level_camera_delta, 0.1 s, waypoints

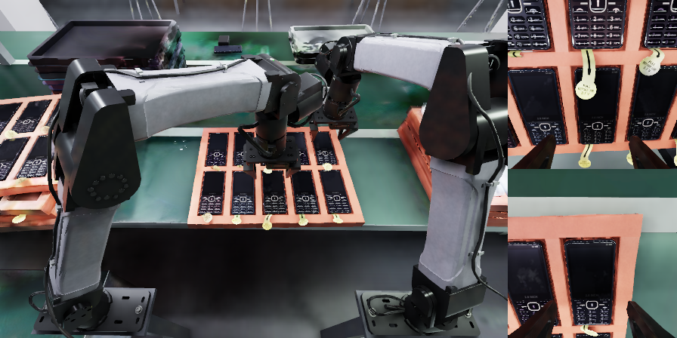R 200 470 479, 2 100 8, 100 -2 0, 71. L 39 447 333, 5 100 4, 100 -5 0, 70. Camera 537, 0 79 61, 100 0 0

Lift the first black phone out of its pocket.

R496499500500499505501 L513516496500500499501
